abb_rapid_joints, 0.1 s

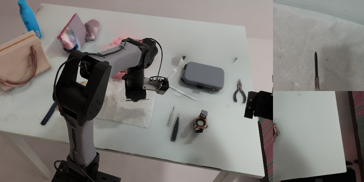R joints -1 70 79 -77 1 0, 255 -229 235, 37 -1 -93, -1 -100 1, 92. L joints -13 102 73 -61 1 56, 310 161 62, -1 0 -100, -94 -35 0, 4. Camera -188 -3 843, 55 18 -81, 30 -95 -1
T_ROB_R: MoveAbsJ [-0.6,70.0,79.3,-77.0,1.1,0.1], vmax, fine, tool0;
T_ROB_R: g_MoveTo 91.5;
T_ROB_L: MoveAbsJ [-13.4,101.6,73.1,-60.9,0.5,56.4], vmax, fine, tool0;
T_ROB_L: g_MoveTo 4.2;

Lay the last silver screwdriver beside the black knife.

T_ROB_R: g_MoveTo 91.9;
T_ROB_L: MoveAbsJ [-20.5,100.0,70.1,-59.6,0.7,29.5], vmax, fine, tool0;
T_ROB_L: g_MoveTo 0.0;
